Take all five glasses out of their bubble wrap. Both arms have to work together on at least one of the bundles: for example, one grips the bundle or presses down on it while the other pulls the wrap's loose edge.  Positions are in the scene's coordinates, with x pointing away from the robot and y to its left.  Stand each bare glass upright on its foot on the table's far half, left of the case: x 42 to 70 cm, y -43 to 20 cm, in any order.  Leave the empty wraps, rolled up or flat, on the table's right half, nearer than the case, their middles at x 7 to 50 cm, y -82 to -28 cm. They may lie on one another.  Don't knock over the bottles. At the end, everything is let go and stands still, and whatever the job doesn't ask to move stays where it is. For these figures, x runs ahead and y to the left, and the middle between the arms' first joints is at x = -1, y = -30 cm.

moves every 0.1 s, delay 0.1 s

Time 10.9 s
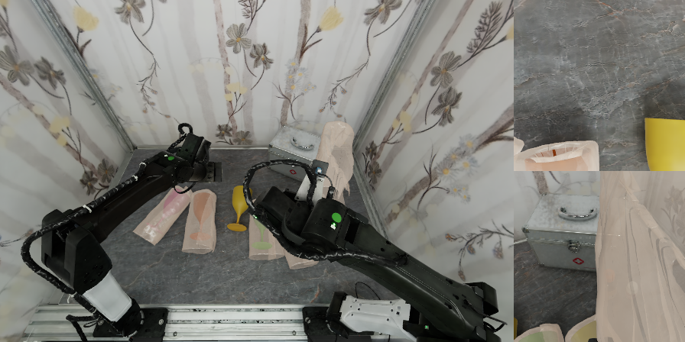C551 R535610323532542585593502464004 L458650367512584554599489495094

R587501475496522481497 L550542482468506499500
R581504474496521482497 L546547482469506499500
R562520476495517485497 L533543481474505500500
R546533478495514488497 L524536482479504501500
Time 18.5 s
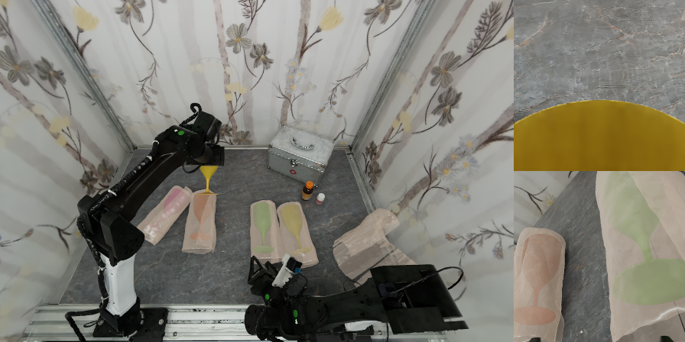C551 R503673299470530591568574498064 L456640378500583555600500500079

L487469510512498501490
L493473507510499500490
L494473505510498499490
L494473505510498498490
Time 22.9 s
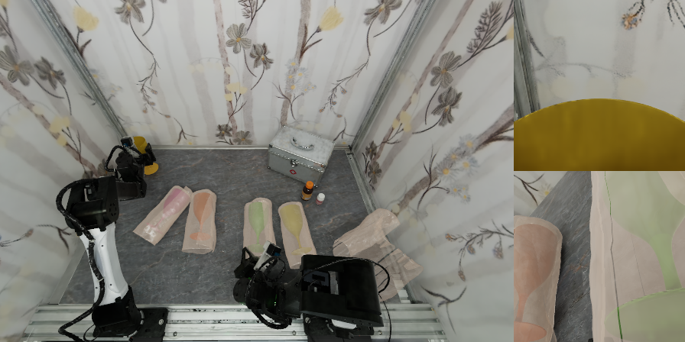C551 R490682311470530590570572499004 L370664416475504597597500525079

R449479491499498494497 L504507506502502501490
R464473494499499488497 L504508505502502500516
R473469496500500484497 L504510505501502500516
R483463497500500481497 L504510503501502500512
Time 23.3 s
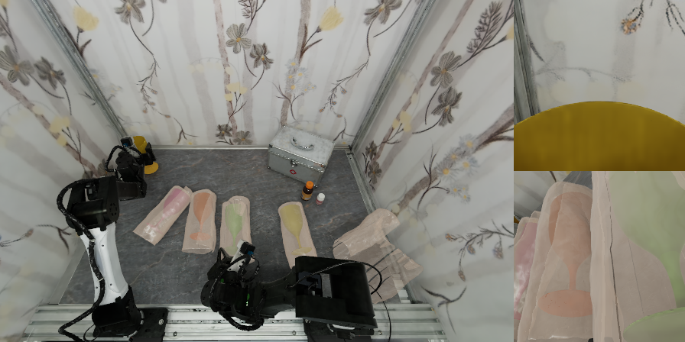C551 R469675308466533588573569502004 L370663417476501597597500524087

R489455498501501479497 L504511501
R493448498501501479497 L505502493
R496446498501500478497 L507496486
R501441498502500479497 L509483472497501499500
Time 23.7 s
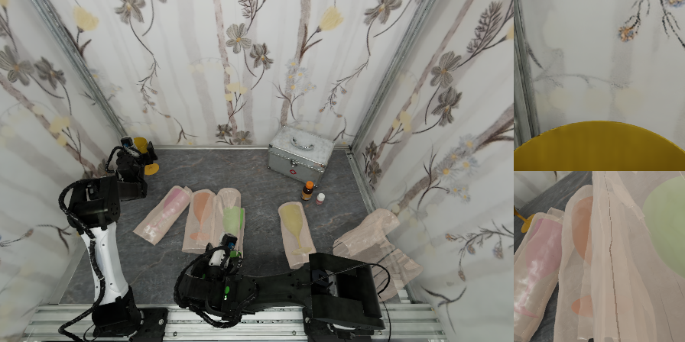C551 R463664307471539588582557502004 L370663417476498597597500524093

R504436498502501480497 L512462463
R507430498503501483497 L513444456
R509427498503501486497 L514442452
R511431499503501487497 L513462456
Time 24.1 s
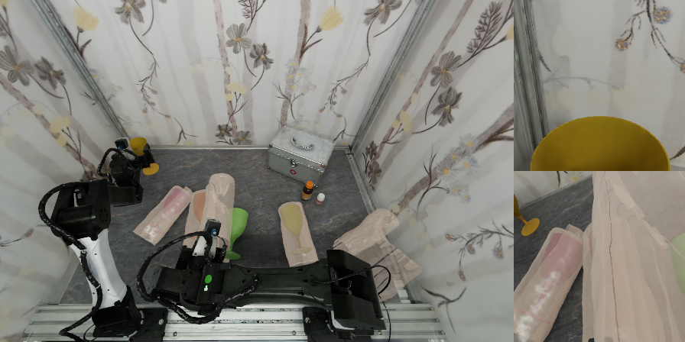C551 R460642307478543588590543502004 L373653405476499597597500524093

R511434499503501487497 L511483463497501499500
R510447499503501487497 L507501478494501499500
R509463499503501487497 L504511489493501498500
R508484498502501488497 L503512495494500499500
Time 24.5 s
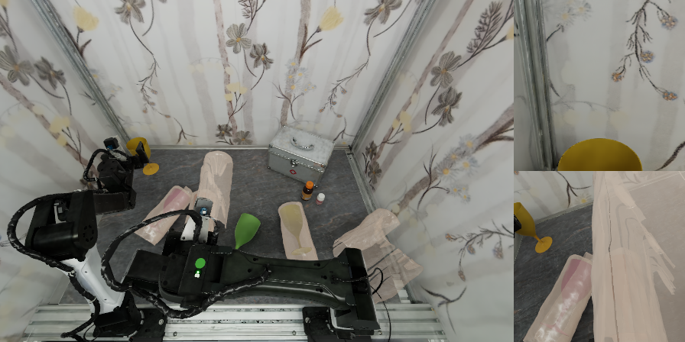C551 R460620307480543588592538502004 L376642395477496597597500523093

R506495498502500491497 L502511496495500499500
R504499498502500494497 L502510496495500499500
R502498499502501497497 L502510496495500499500
R500497499 L502507496496500499500
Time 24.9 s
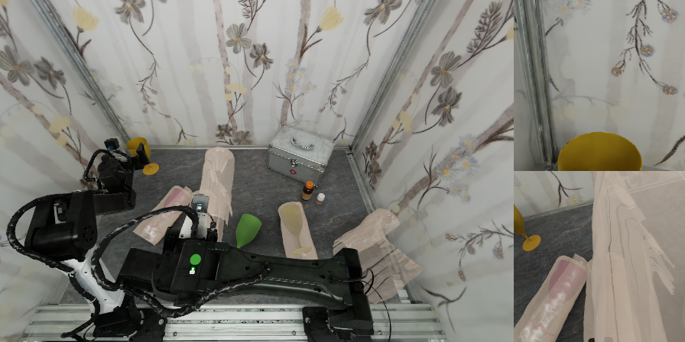C551 R462618307484545588595530502004 L376644395477498597597500523093

R499496499 L502502497
R498495500 L501499499
R499495500
R499496501
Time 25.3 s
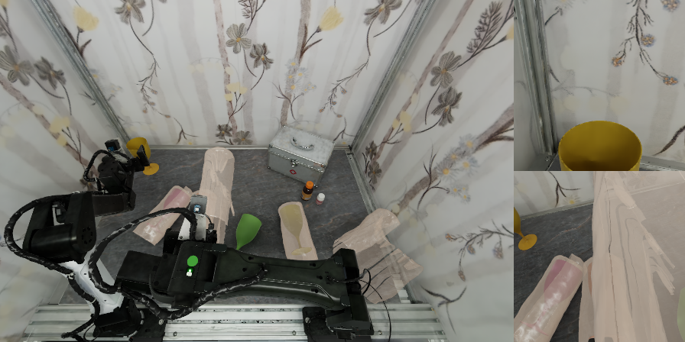C551 R462618307485544588596527503004 L376645394477501597597500523093

R499498501
hold
hold
hold
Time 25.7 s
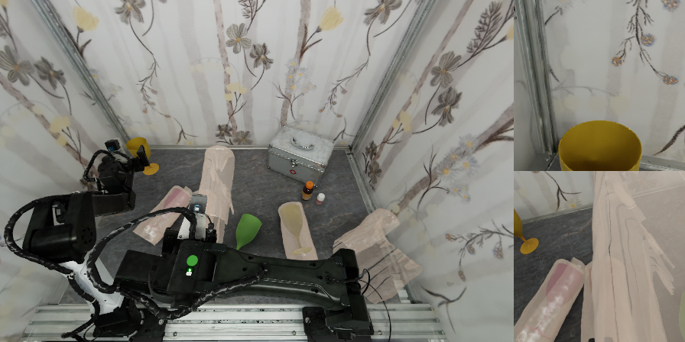C551 R462617307485543589596529502004 L376645394477501597597500523093

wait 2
R510498503500501500497 L509500495497501500500
R519496507500502499497 L519501490494502500500
R541493514500505497497 L539503480487505500500
R561487520501507496497 L554503474482506501500
R577479525501509495497 L563508468476507502500
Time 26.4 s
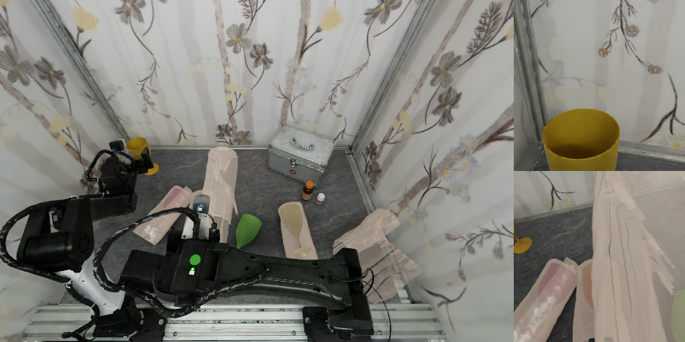C551 R467618308488544589597526500004 L384644390481508598598501519093

R582476526501509495497 L564515466472506502500
R581480525501509493497 L561525463467505502500
R580486523501509490497 L559533461464504503500
R578490519500509488497 L557533460463504503500
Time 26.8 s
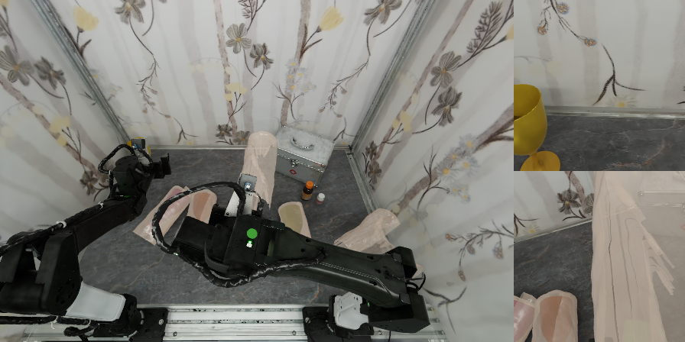C551 R491611317499543590596525489004 L409642380492527596600506507093

R577491516499509487497 L557525460464503503500
R578492510499510486497 L556521458465503503500
R579494505498511485497 L555519456466502503500
R580496497497512483497 L553521454466502504500
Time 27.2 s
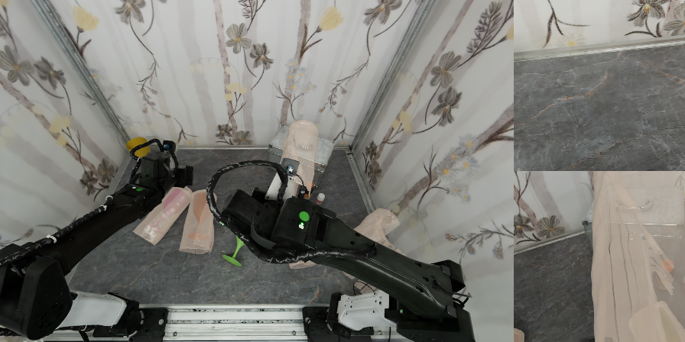C551 R515607324515542590596516477004 L432645369502555584599508493093

R581498492496514482497 L553525455465502505500
R582500485495515480497 L553530455463502506500
R583502481494517479497 L552531453463502507500
R582504478494517479497 L551529452464502507500
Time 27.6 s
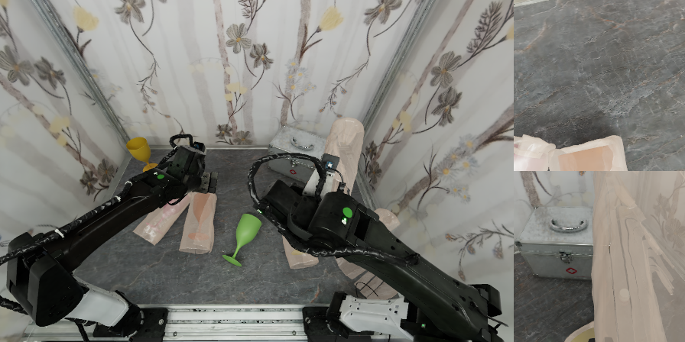C551 R538604323535540585592503461004 L455646358508576565598506481093

R581505476494518480497 L551529451465503506500
R570516476494516482497 L549535452464503506500
R558525478493515485497 L547541453463504507500
R536544482492512489497 L541550455462505507500
